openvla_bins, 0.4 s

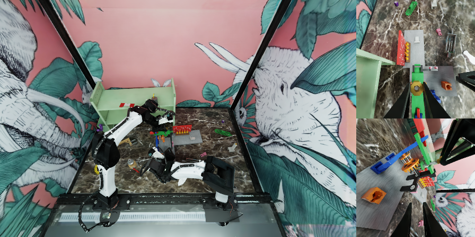R -59 201 830, 7 -47 88, 48 -76 -44, 19. L -85 67 867, 57 45 69, 12 78 -61, 22. Camera 891, 2 -63 -77

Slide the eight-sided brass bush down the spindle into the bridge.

128 128 128 128 128 128 52 128 128 128 128 128 127 51
